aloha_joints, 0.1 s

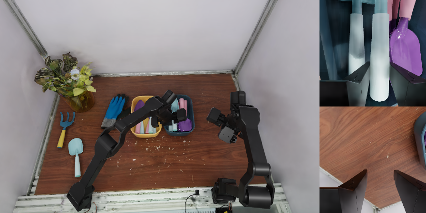R joints -7 75 69 -67 0 -156, 274 -338 178, 30 -3 -95, 49 86 13, 35. L joints -45 138 119 -49 18 -48, 354 -121 58, 4 -47 -88, -2 -88 47, 19. Camera -111 -21 967, 53 -3 -84, -3 -100 1
[-0.781, 2.403, 2.074, -0.858, 0.305, -0.833, 0.23, -0.117, 1.314, 1.211, -1.164, -0.007, -2.719, 0.41]

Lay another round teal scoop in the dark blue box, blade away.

[-0.781, 2.404, 2.068, -0.852, 0.305, -0.833, 0.45, -0.117, 1.314, 1.211, -1.164, -0.007, -2.719, 0.41]
